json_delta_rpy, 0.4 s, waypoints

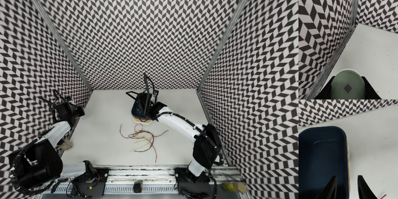R 383 -84 210, 73 -15 -66, -25 -97 -5, 32. L 385 473 167, 76 33 -56, 40 -92 0, 41. Camera -41 -55 796, 63 1 -77, 0 -100 -1

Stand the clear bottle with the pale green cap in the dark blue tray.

{"right": {"position": {"x": -29.1, "y": -60.1, "z": -4.7}, "rotation": {"roll": -0.7, "pitch": 1.3, "yaw": 3.0}, "grip": 0.39}, "left": {"position": {"x": 14.0, "y": -64.1, "z": 33.9}, "rotation": {"roll": -0.1, "pitch": 0.2, "yaw": -9.0}, "grip": 0.00}}
